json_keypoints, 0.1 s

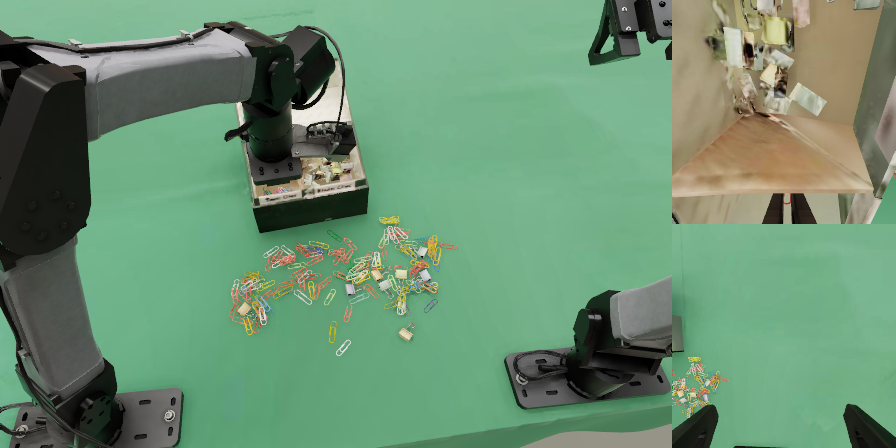R 273 -352 297, 45 3 -90, 1 -100 -2, 92. L 317 77 82, 24 4 -97, -96 -11 -24, 7. Camera -151 33 622, 56 -6 -82, -10 -99 0
{"right": {"points": [219.6, -355.4, 404.5, 272.3, -296.3, 298.3, 273.8, -408.3, 295.8]}, "left": {"points": [288.0, 72.5, 198.4, 303.5, 75.5, 78.7, 329.9, 78.5, 85.3]}}

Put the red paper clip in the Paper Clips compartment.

{"right": {"points": [219.6, -355.4, 404.6, 272.3, -296.3, 298.4, 273.8, -408.3, 295.9]}, "left": {"points": [294.7, 71.2, 172.4, 311.0, 75.6, 53.0, 334.6, 78.4, 58.8]}}
